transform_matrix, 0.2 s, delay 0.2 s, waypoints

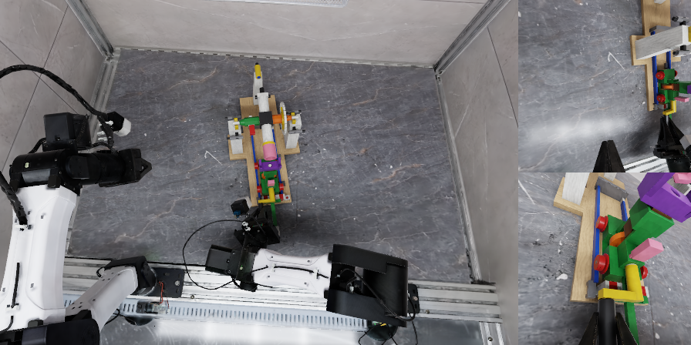R 193 12 50, 86 -10 -49, 15 -88 44, 15. L 249 285 198, 39 -35 -85, 8 -91 41, 0. Camera 23 20 829, 34 1 -94, 6 -100 1
right matrix: 0.481 0.151 0.864 0.193 0.456 -0.884 -0.100 0.012 0.749 0.442 -0.494 0.050; gripper: 0.015
left matrix: 0.920 0.075 0.385 0.249 0.223 -0.908 -0.354 0.285 0.323 0.412 -0.852 0.198; gripper: 0.000

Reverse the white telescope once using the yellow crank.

right matrix: 0.514 0.168 0.841 0.188 0.449 -0.888 -0.096 0.009 0.731 0.427 -0.532 0.052; gripper: 0.013
left matrix: 0.922 0.075 0.379 0.249 0.220 -0.908 -0.357 0.285 0.318 0.412 -0.854 0.197
